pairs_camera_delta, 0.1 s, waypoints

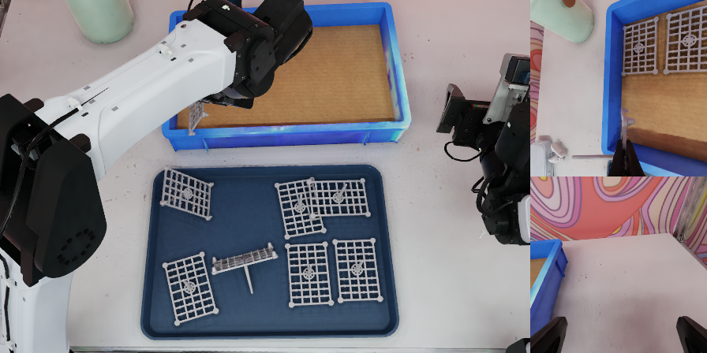R 338 -127 729, 13 -74 66, 99 12 -6, 96. L -95 -141 712, -41 -12 90, 89 15 43, 3. Camera 725, -3 -41 -91

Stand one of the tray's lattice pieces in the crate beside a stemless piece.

R: position x=+0 y=+0 z=+0 | L: position x=-9 y=-19 z=+7 rotation rx=+0.5 ry=-2.9 rz=+2.8 grip=-3
